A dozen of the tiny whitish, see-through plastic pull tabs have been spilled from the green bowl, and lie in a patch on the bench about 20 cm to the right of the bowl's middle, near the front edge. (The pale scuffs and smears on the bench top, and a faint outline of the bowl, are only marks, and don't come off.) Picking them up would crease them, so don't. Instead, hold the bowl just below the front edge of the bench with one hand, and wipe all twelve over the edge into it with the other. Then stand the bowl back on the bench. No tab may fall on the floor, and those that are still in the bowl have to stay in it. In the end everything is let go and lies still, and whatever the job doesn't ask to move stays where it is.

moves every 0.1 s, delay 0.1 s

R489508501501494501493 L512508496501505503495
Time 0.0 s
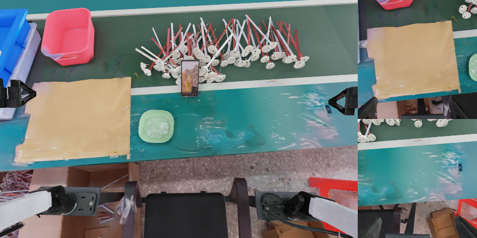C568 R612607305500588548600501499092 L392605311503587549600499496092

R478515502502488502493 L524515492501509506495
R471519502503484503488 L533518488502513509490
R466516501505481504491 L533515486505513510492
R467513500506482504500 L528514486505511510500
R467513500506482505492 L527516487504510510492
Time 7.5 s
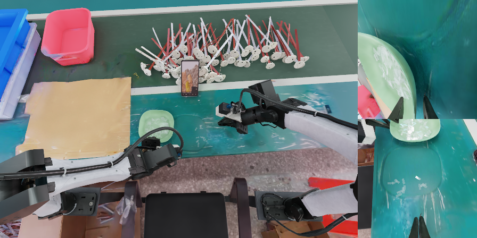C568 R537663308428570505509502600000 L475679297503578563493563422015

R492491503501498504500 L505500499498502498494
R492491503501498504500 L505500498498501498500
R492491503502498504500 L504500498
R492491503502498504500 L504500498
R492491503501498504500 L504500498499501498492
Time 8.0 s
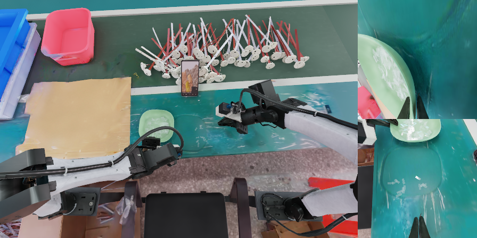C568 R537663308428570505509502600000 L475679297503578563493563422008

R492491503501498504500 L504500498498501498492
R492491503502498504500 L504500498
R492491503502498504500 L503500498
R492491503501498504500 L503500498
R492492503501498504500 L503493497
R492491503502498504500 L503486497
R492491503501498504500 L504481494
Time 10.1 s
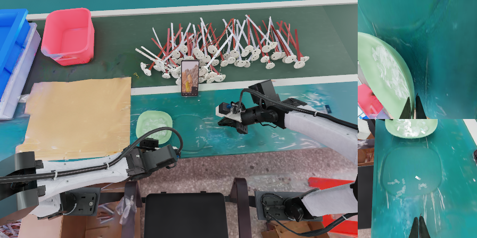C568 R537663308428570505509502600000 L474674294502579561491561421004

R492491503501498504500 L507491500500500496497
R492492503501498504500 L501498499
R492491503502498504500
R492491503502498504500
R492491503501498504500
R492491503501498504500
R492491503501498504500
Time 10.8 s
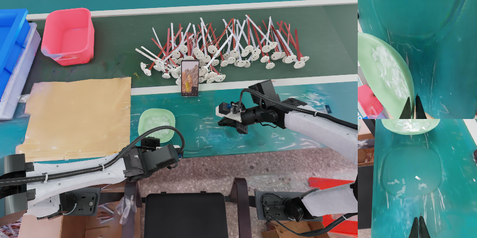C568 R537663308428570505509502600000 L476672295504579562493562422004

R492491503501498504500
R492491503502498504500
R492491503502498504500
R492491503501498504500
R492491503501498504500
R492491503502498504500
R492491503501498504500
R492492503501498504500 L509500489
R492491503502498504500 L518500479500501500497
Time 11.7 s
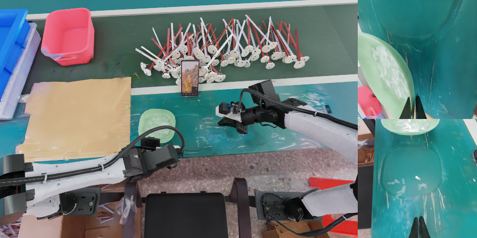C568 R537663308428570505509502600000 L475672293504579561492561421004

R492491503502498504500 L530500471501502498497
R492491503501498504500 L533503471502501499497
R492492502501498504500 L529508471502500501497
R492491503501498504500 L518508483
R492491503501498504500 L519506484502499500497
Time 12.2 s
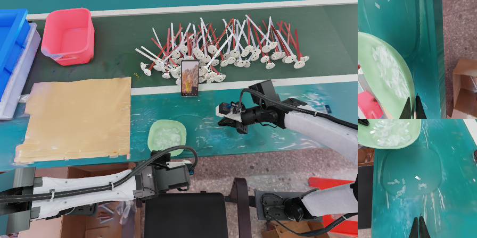C568 R537663308428570505509502600000 L488670280509580559489560421004

R492491503501498504500 L522506481503499501497
R492491503502498504500 L528507473503501502497
R492491503502498504500 L521509481
R492493502501498504500 L520508482
R493493502501498504500 L522507480503499501497
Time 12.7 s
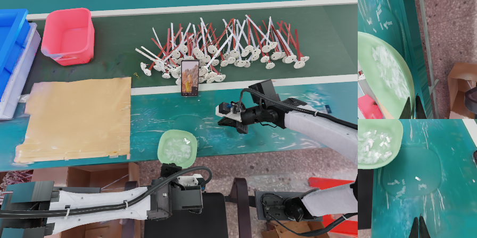C568 R537663308428569505509502600000 L496669270511580559487560421004

R493493502501498503500 L528508473503501501497
R493493502501498503500 L521509481
R494493503501498503500 L520509482
R494494502501498503500 L522509480503500502497
R494494502501498503500 L529510473503501501497
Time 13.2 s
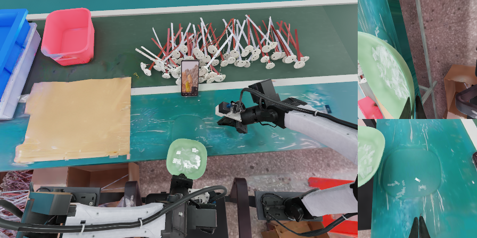C568 R536662309427569505509502600000 L505669260512580559485560422004

R494495502501498503500 L521511480503501501497
R494495502501499503500 L521513481503501501497
R495495502501499503500 L522514479503501502497
R495495501501498503500 L527515474503501501497
R485498506500496506500 L525526473503502501497
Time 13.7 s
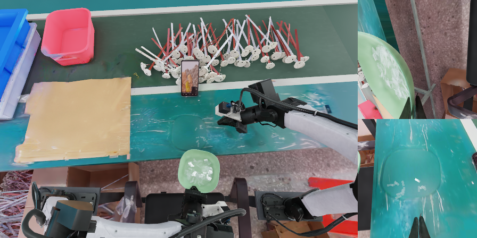C568 R536662309427568505509502600000 L516669248515580559483560422004

R476502512499493510500 L523536477503501501497
R475502512499493510500 L515537486504500503497
R470502513499491513500 L507541494504500503497
R464500517499489516500 L503542499504500502497
R464501516499489516500 L501540502504500502497
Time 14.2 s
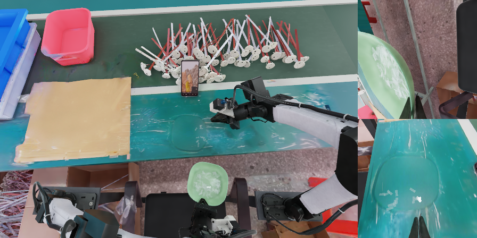C568 R527666316420560499501504600000 L523678240518580558483560422004

R464503514498488517500 L495548503504500505497
R462502514498488518500 L492556504504500506497
R467500513498489516500 L490552504504500506497
R472506507497490514500 L488550511504500506497
R474511505498490514500 L489548517504500505497
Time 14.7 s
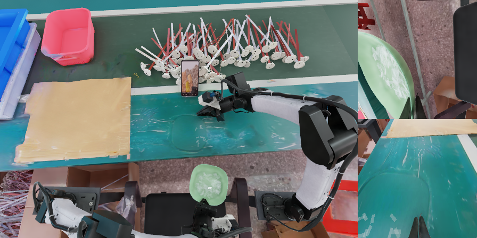C568 R516671323412546488489506599000 L524690240519579558484560422004

R481516500499493511500 L488538528504500506497
R488519494498495507500 L485529537505500508497
R494513492498496504500 L486519543504500508497
R497510490497497503500 L488512540504500507497
R498509491498498502500 L490506531504501506497
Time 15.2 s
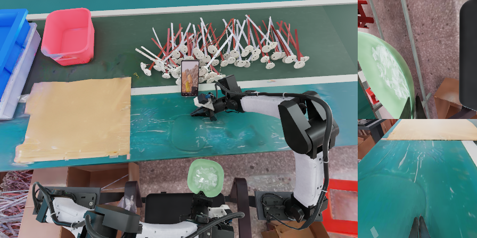C568 R511678324410540484484503599000 L522697250516579559484561422004

R499509491497498502500 L494500523503502504497
R500511489496498501500 L496497520503502502497
R500511489496498501500 L497494519503502501497
R500511488496498501500 L497493519
R500510489496498501500 L497493517
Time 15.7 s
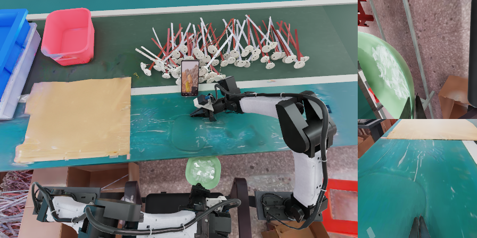C568 R511679324409539484484502599000 L521698256515579559482561423004

R500511488496498501500 L497495516
R500512488496499501500 L497495516
R500512488496499501500 L497495515
R500510488495499500500 L497496513
R500510489494499500500 L497497511
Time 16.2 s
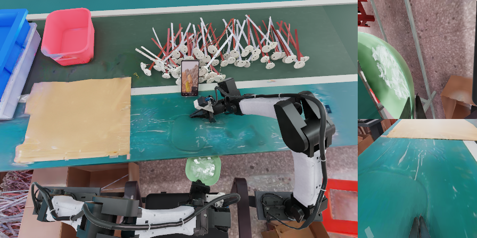C568 R511680323409538485484500599000 L521697258515579559481561423004

R500510489494499499500 L497497509
R500510489494499499500 L497498509
R500510489495499499500 L498497509
R500509489495499499500 L498497509
R501510489495499499500 L498497509
R500509489495499499500 L498497508
R500510489495499499500 L498497509
R500510489495499499500 L498497508
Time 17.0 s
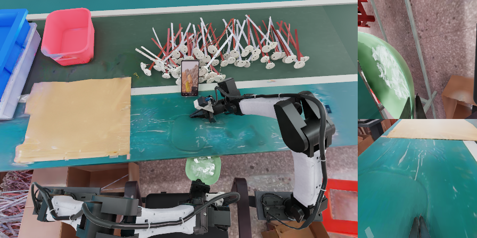C568 R511680323409538485484500599000 L521697259515579559481561423004

R500509489495499499500 L498498506
R500509489495499499500 L498498506
R500510489495499499500 L498498506
R500510489495499499500 L498498506
R501510489495499499500 L498498506
R500510489495499499500 L498498506
R500509489495499499500 L498497506
R500509489495499499500 L498497506
R500510489495499499500 L499497506
R500510489495499499500 L498498506
R500510489495499499500 L498498506
R500510489495499499500 L498498506
R500510489495499499500 L498498506
R501509490495499499500 L498498506
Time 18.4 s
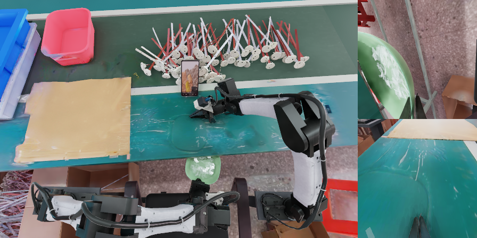C568 R511680322409537484483501599000 L521697259515579559481561423004

R501509493496499499500 L499498505
R502509495497500498500 L500498504
R502509496497500498500 L500499502
R502509497497501498500
R502509497497501498500
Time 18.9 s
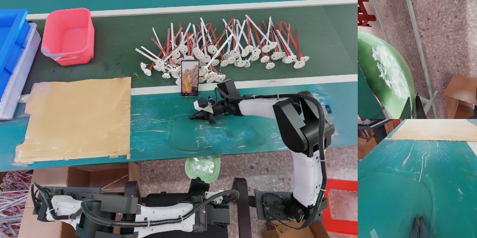C568 R510680321408536482482502598000 L520696260515578560480562424004

R502509497497501498500
R502509497498501498500
R502509497498501498500
R502509498498501497500
R502509498498501497500
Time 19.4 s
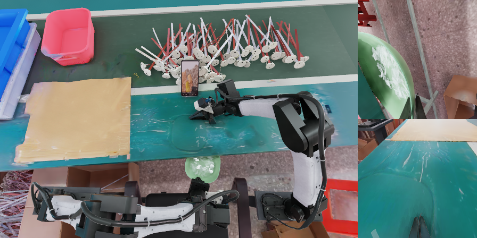C568 R510680321408536482482503598000 L520696261515578561480562424004

R502507493498501497500
R502506488498501497500
R503506482498501497500
R503506478498501496500
R503506477498501495500
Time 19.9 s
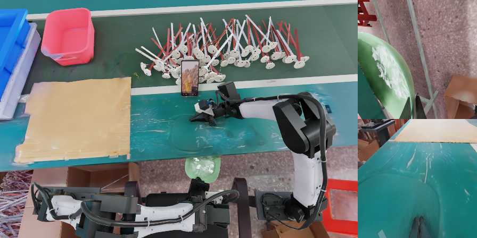C568 R511680317408534481481502598000 L520696261515578561480562424004

R503506477498502495500
R504506478498503496500
R504506478498503495500
R504506478497503495500
R504505478497503495500
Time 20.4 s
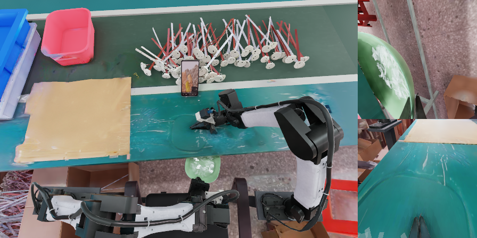C568 R511680308408534480480502598000 L520696261515578561480562424004

R504505479498503495500
R504505479497503495500
R503505480498503495500
R503505480498503495500
R503505479498503495500
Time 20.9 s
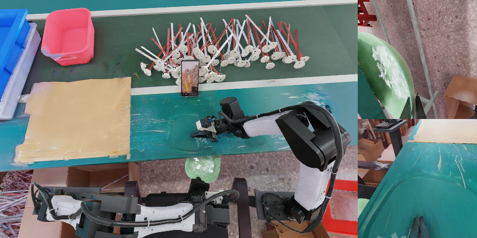C568 R511680299408534480479502598000 L520696261515578561480562424004

R504505480498503496500
R504505480499504496500
R504505480498504495500
R504505480497504495500
R504505481498504495500
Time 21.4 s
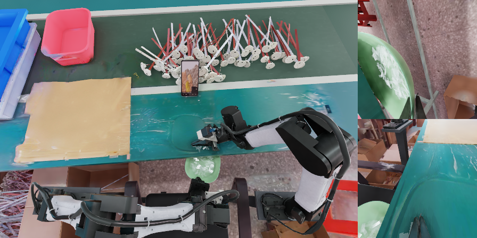C568 R512680290408534480479502598000 L520696261515578561480562424004

R504504481498504495500
R504505481498504495500
R504503482499504496500
R504502483499504496500
R504497483499504496500
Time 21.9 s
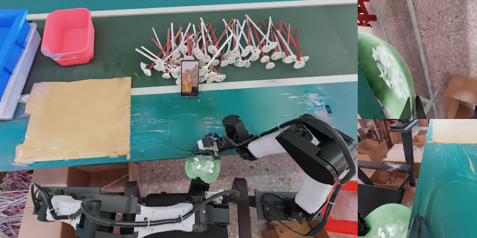C568 R512680281408534479479503598000 L520696261515578561480562424004

R503492485499504496500
R506476495500504497500
R508460507501505498500
R516454519505506501500
R524457526509506502500
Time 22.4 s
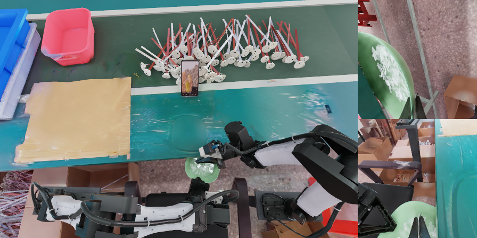C568 R516674274411541478482512598000 L520696261515578561480562424004

R532465529509507502500
R520472522511503504500
R520472521512502504500
R527474519510502502500
R533469526511503503500
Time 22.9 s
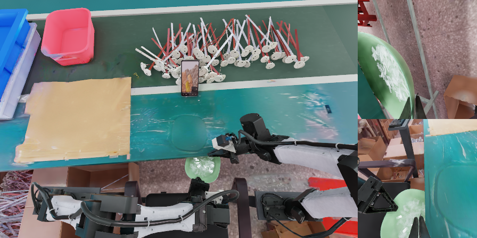C568 R529670280413547485492516598000 L520696261515578561480562424004

R521468526514501505500
R520466528516500506500
R525466528515501504500
R529466530516502504500
R527466531518501504500
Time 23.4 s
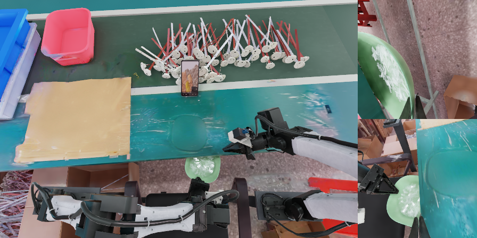C568 R543665285414549491499517598000 L520696261515578561480562424004

R523468528518500504500
R520470526517500503500
R514473522516499503500
R512475520515500503500
R511476519513500503500
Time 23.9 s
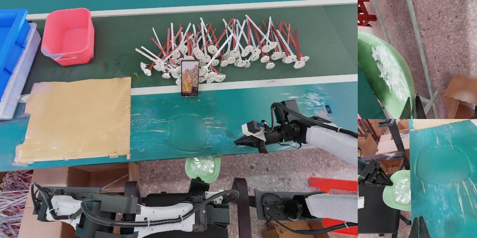C568 R551661290414550495501512599000 L520696261515578561480562424004

R511477518512500502500
R510477518512500502500
R509480517512501502500
R509481517511501502500
R509481516510501502500
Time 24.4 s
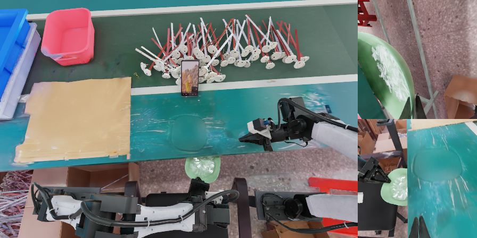C568 R554660291414551497502510600000 L520696261515578561480562424004

R509481516510501502500
R506482515509500502500
R504483513509500502500
R502485513509500502500
R502486512508501502500
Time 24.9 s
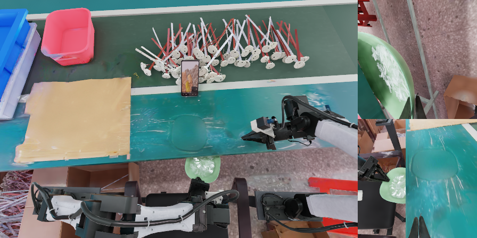C568 R556658292414551498502508600000 L520696261515578561480562424004

R502486511507501502500
R502486511507501502500
R502486511507501502500
R502486511507501502500
R502486511507500502500
R502486511507501502500
R502486511507501502500
R502486511507501502500
R502486511507501502500
R503486511507501502500
R503486511507501502500
R502486511507501502500
R502486511507501502500
R502486511507501502500
R502486511507500502500
R502486511507500502500
R502486511507501502500
R502486512507501502500
R502486511507501502500
R502486511507501502500
R502486511507501502500
R502486511507501502520 L501501487
R502486511507501502520 L502501475
R502486511507501502533 L503502464
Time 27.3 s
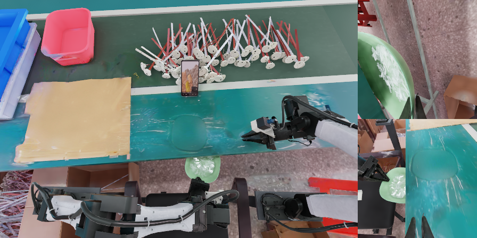C568 R556658293414551498502507600019 L519696260514578561480562424004

R502486510506500502521 L508503453
R501488507505500501530 L508498455
R500493503504500501521 L505494462
R500495501502500500530 L504482477
R500496500501500500521 L504473488501498498496
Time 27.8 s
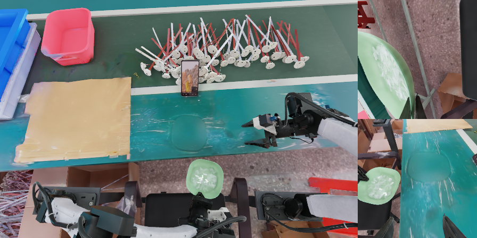C568 R557655295413550501503503600070 L522689244516579559479561424004

R500497500501500500510 L502479496
R500497500501500500510 L504469497
R500497500501500500510 L507457497501498496496
R500497500501500500505 L508457496500499495496
R500497500 L504458503500498493496
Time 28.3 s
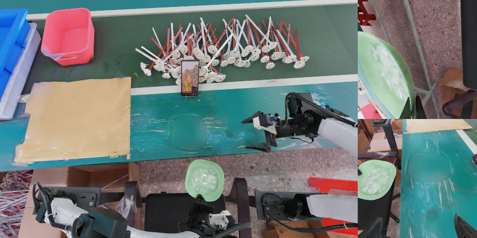C568 R557655295413550501503502600089 L521679244512579560478561424004

R500498500 L494460511500498496496
L490468511
L481481521501497500496
L474496529501497502496
L469503534501497503496
